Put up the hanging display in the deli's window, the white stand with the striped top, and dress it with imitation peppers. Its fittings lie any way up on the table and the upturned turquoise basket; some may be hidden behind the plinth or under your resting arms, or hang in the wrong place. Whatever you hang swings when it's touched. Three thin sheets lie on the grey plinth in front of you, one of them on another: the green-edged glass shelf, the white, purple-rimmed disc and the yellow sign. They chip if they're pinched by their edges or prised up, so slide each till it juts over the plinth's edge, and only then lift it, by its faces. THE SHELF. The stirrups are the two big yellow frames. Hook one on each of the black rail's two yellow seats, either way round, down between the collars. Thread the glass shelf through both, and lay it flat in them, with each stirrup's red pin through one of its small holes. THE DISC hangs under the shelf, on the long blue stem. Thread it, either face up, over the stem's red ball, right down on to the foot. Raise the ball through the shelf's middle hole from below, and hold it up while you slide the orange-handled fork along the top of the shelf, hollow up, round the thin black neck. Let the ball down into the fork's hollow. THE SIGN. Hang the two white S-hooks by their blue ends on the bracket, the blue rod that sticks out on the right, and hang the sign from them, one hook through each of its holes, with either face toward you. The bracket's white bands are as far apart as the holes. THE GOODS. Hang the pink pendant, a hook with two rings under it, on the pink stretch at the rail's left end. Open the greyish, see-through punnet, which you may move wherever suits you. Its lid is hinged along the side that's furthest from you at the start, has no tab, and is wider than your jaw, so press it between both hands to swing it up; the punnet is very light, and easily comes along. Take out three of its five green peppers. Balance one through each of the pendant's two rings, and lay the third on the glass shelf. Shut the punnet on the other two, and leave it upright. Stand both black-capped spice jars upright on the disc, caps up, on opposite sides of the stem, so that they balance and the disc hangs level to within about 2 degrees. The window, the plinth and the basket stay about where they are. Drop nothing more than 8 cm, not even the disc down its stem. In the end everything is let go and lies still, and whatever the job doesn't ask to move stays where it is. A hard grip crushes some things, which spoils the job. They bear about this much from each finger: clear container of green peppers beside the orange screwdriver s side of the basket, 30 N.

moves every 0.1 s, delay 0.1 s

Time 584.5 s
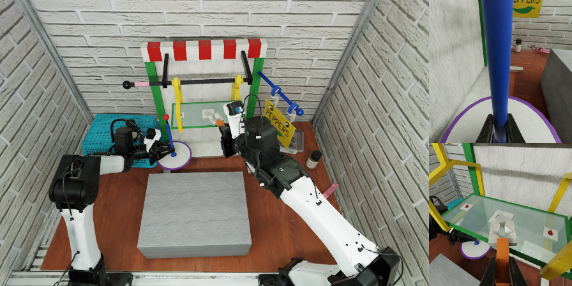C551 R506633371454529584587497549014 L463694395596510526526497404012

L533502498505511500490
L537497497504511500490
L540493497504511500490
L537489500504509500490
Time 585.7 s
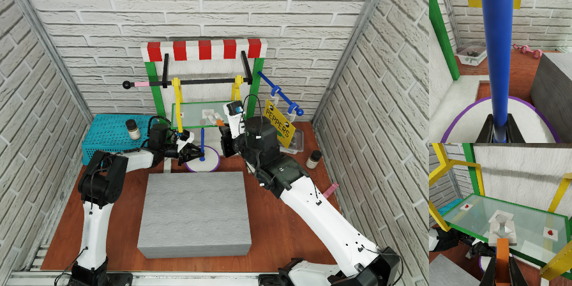C551 R506633371454529584587497549014 L492696391599514506506496400012

L514484498504503497490
L512483499505503496490
L511483500506503496490
L511482501506502496490
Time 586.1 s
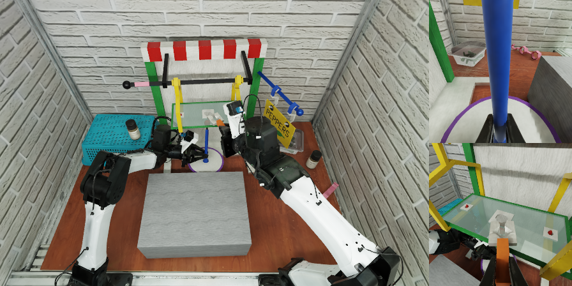C551 R506633371454529584587497549014 L496696389599514504505494400012

L511482501506502496490
L509482502506502496490
L506483503506502497490
L503483504507502497490
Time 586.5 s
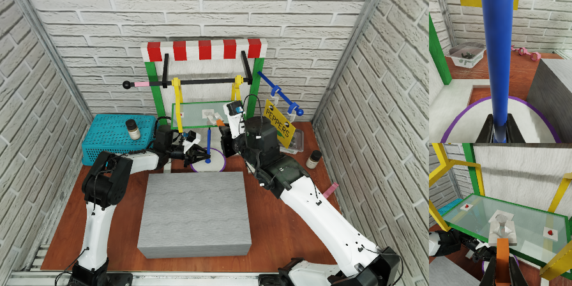C551 R506633371454529584587497549014 L498696389599513504505493400012

L503484504507502497490
L503485503506502497490
L502486502506502497490
L502487502505502497490
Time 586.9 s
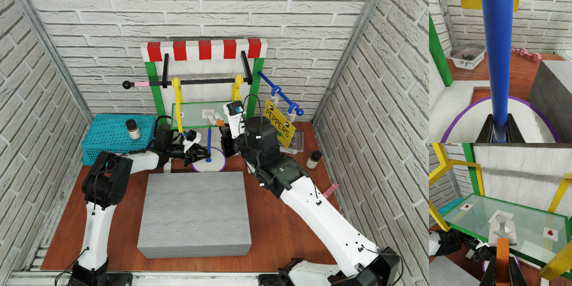C551 R506633371454529584587497549014 L499695389599513504505495400012

L501490500504502498490
L501493499503502498490
L500496498
L500497498
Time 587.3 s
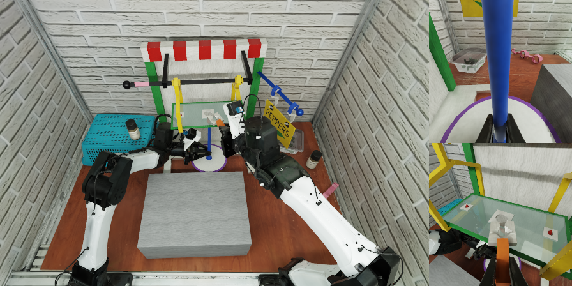C551 R506633371454529584587497549014 L499692390599511504504498400012

L500498498
hold
hold
hold
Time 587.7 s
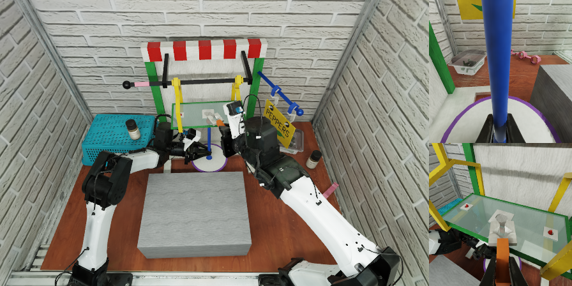C551 R506633371454529584587497549014 L499692390599510503503499400012

R499501502 L500497500
R499503503 L500495500
R498504504 L500492500
R498504505 L499489500
R497503505 L499486500500500499490
R497501505 L499484500
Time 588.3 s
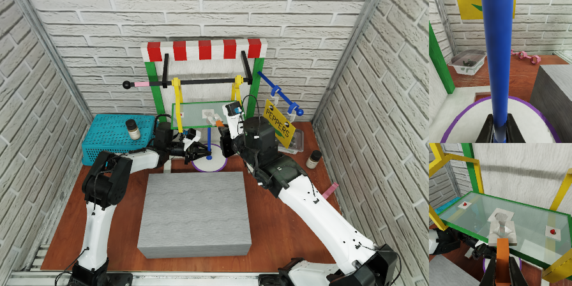C551 R506635372454530584587497549014 L499692390599510502503499400012

R498500503 L499484500
R499499501 L499484500
L499484500
L499484500
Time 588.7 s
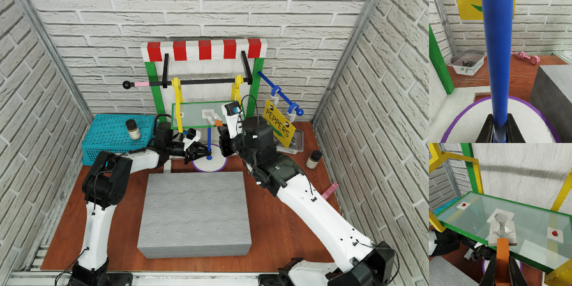C551 R505635373454530584587497549014 L499692389599510502502499400012

L499484500
L499484500
L499485500
L499486500
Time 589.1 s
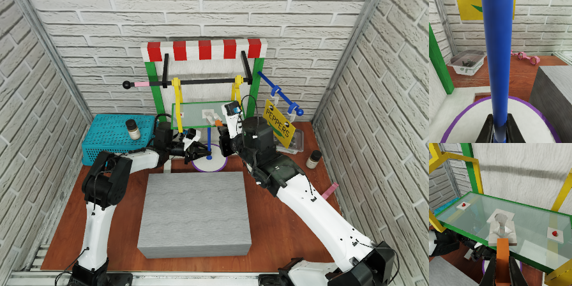C551 R505635373454530584587497549014 L499691389599510502502498400012

L500490501
L500496501
L500502500
L499505500
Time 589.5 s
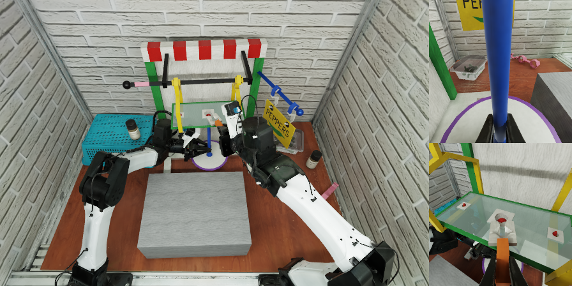C551 R505635373454530584587498549014 L499687390600509502502500400012

L500505499
L500504500
L500504500
L499504500
L500504500
L500504500
L500504499
L500502500
L500500500
L500499500
L500497500
L500495500
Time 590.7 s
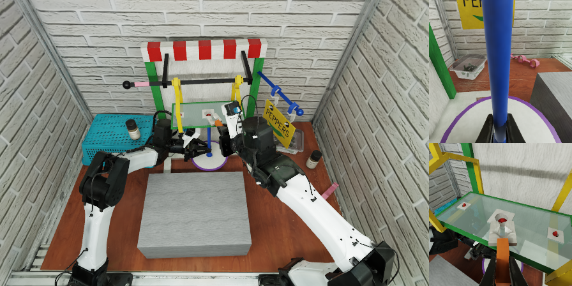C551 R505635373454530584587498549014 L499687390600509502502499400012

L500493500
L500491500
L500489500
L500487500
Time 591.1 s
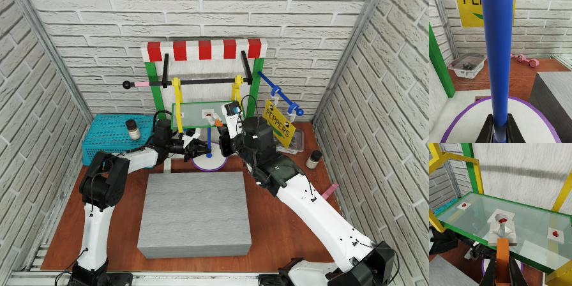C551 R505635373454530584587498549014 L499688389599510502502497400012

L500484501
L500483501
L500482501503500499490
L500479501503500499490
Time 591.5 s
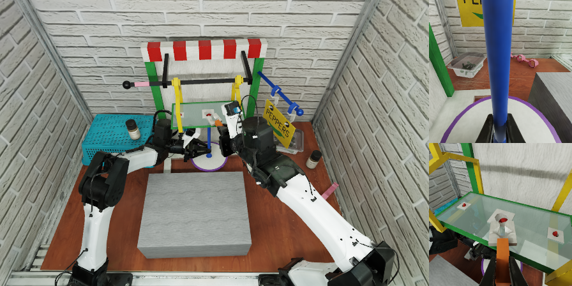C551 R505635373454530584587498549014 L499687389599510502502496400012

L500477502504500499490
L501474502504500499490
L501473502504500499490
L501472501504500499490
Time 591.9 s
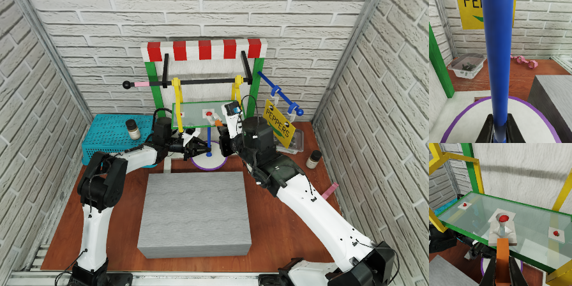C551 R505635373454530584587498549014 L499685389599511502502496400012

L500471501504500499490
L500475501504500499490
L500480501504500499490
L500486501503500499490
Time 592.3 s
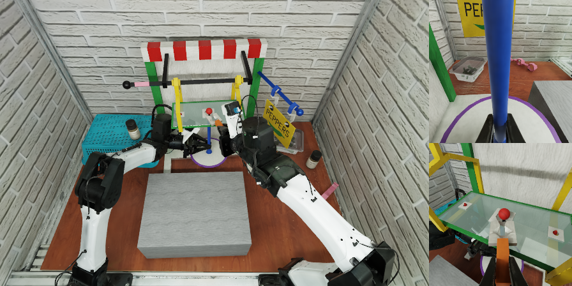C551 R505635373454530584587498549014 L499680389599510502502497400012

L500489501
L501489501503500499490
L501489501503500499490
L501489501503500499490
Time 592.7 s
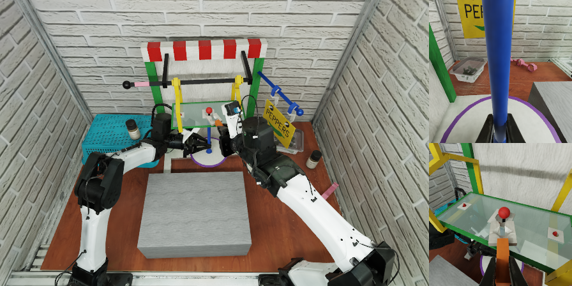C551 R505635373454530584587498549014 L499680389599510502502497400012

L500490501
L500493501
L500497500
hold
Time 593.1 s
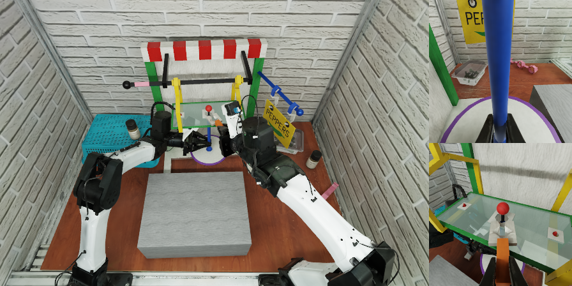C551 R505635373454530584587498549014 L499676390600509502502499400012

L500503500
L500503500
L500503500
L500503500
L500503500
L500503500
L500502500
L500502500
R498500503 L500502500
R497500506501499500490 L500502500
R496500509 L500502500
R495500511 L500502500
R493502512 L500502500
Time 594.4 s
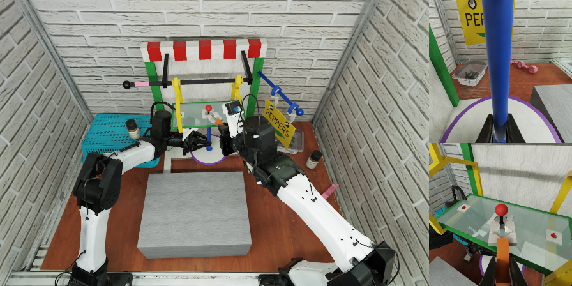C551 R505635373454528584587498549014 L499676390600509502502500400012

R492501512 L500502500
R492499511 L500502500
R492499511 L500502500
R492499511 L500502500
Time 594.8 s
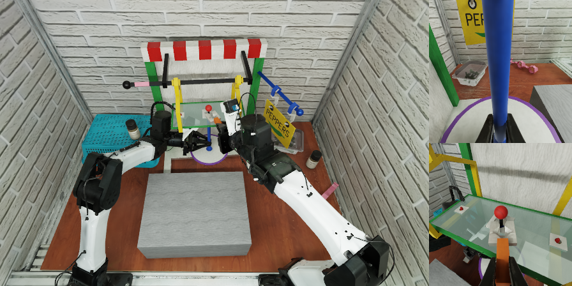C551 R504635376454529584587498549014 L499676390600509502502500400012

R492499511 L500502500
R493499511 L500502500
R493499511 L500502500
R493499511 L500502500
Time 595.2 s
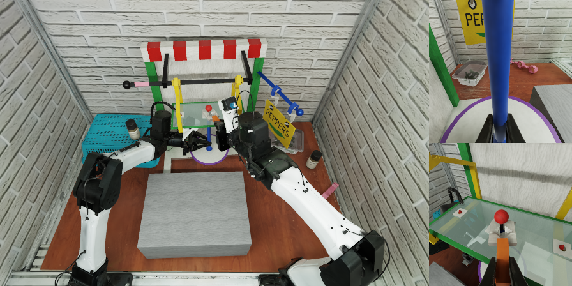C551 R503636378453529584587498549014 L499676390600509502502500400012

R493499511 L500502500
R494499509
R495499507
R496499505
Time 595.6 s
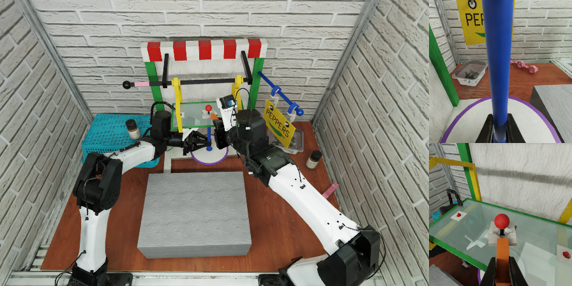C551 R502636380453529584587498549014 L499676390600509502502500400012

R497499505
R497499505
R496499505
R497500504
R498500502
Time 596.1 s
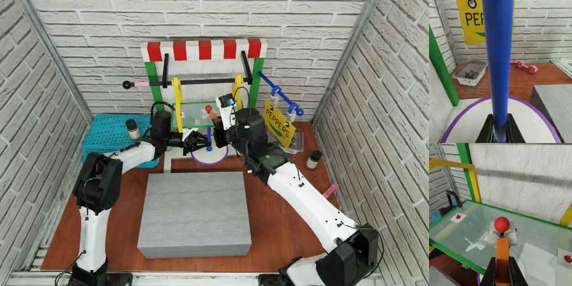C551 R501635381453529584587498549014 L499677389600509502502499400012

hold
hold
hold
hold
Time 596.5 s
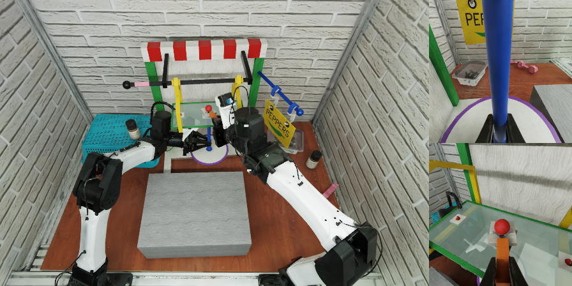C551 R501635381453528584587497550014 L499677389600509502502500400012

hold
hold
R500502500
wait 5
R500502500
R500502500
R500504500
R500504500
R500504500500500500517
R500504500500500500517
R500504500500500500514
R500505500
R500505500
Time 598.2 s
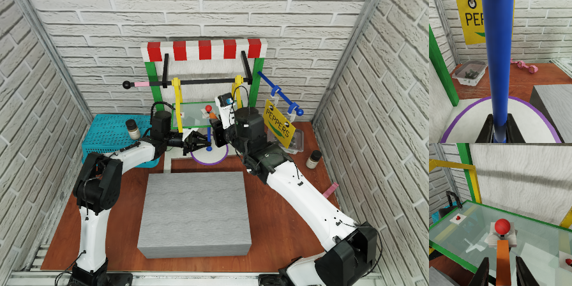C551 R501635381453528584587497550029 L499677389600509502502500400012

R500505499
R504502493 L500503500
R507497488 L500505500
R511493481 L500505501
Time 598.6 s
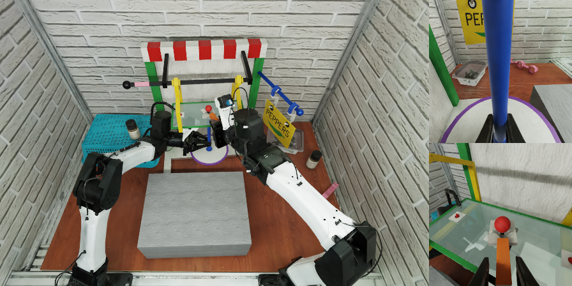C551 R501636381453529584587497550029 L499677389600509502502500400012

R513491476 L500504501
R511492480 L500503501
R510494482 L500504501
R509498484 L500504501
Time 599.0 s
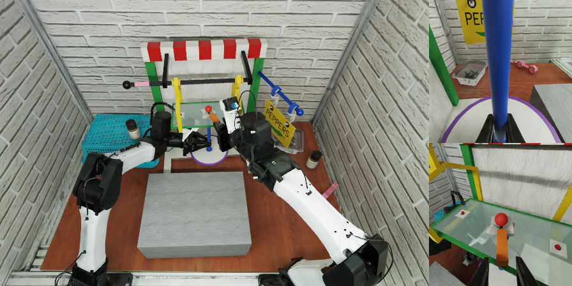C551 R504633376453527584587497550029 L499677389600509502502500400012

R508501484497501498500 L500504501
R508500485 L500504501
R508498486 L500504501
R507498486 L500504501
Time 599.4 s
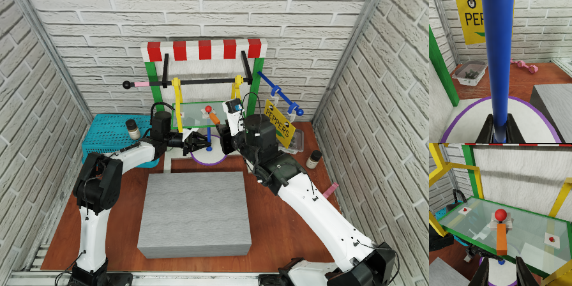C551 R506632373453528584587497550029 L499677389600509502502500400012

R507499487 L500502500
R507500487
R505501489
R504502492
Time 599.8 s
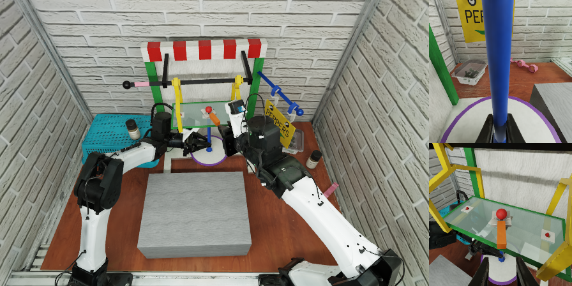C551 R507631371453528584587497550029 L499678390600509502502499400012

R503502494
R503502495
R503502495
R503502495
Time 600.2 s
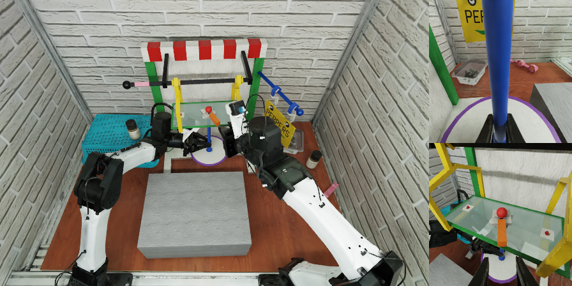C551 R507632370453528584587497550029 L499678389600509502502499400012

R502501496
R501500497
hold
hold
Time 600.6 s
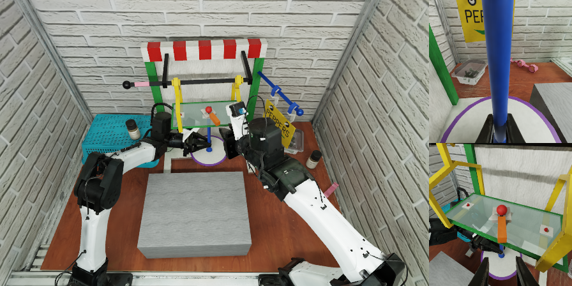C551 R508632369454529584587497549029 L499678389600509502502499400012

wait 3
L500501500
L500502500
hold
hold
L500500500501500500523
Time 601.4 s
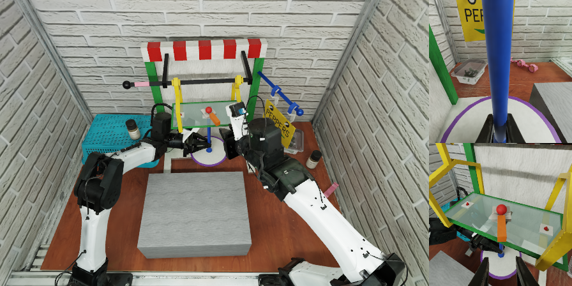C551 R508632369454530584587497549029 L499679389600509502502499400012

L500500500501500500523
L500500500500500500518
L499502499
L499503499
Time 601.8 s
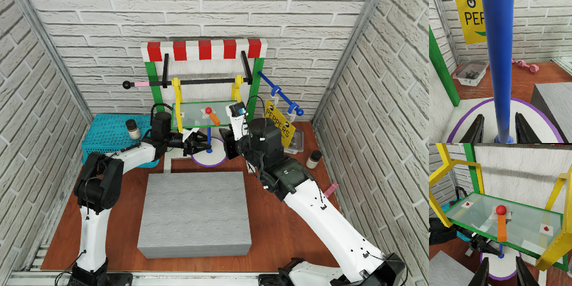C551 R508632369454530584587497549029 L499678390600509502502502400033

L500503499
L493503499
L486502499
L481501498
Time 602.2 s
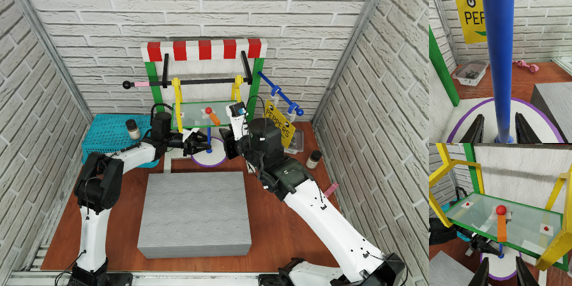C551 R508632369454530584587497549029 L499678389600509502502501400033

L477499498
L472494498
L470490497
L470489496
